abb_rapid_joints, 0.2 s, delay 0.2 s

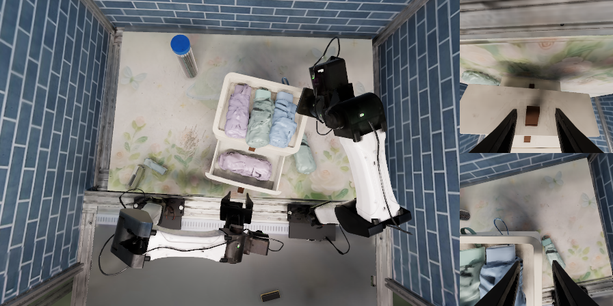R joints 24 99 118 -86 13 32, 353 -194 304, 43 -5 -90, -19 -98 -4, 47. L joints -99 97 70 -63 -41 84, 65 -4 130, 65 -9 -75, 7 100 -7, 56. Camera 124 24 926, 11 1 -99, 5 -100 -1
T_ROB_R: MoveAbsJ [23.8,99.1,118.2,-85.8,13.0,31.7], vmax, fine, tool0;
T_ROB_R: g_MoveTo 46.7;
T_ROB_L: MoveAbsJ [-99.3,96.8,69.8,-63.2,-41.1,83.7], vmax, fine, tool0;
T_ROB_L: g_MoveTo 55.9;

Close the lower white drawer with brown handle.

T_ROB_R: g_MoveTo 45.9;
T_ROB_L: MoveAbsJ [-92.0,98.8,73.3,-60.0,-38.0,93.8], vmax, fine, tool0;
T_ROB_L: g_MoveTo 56.1;
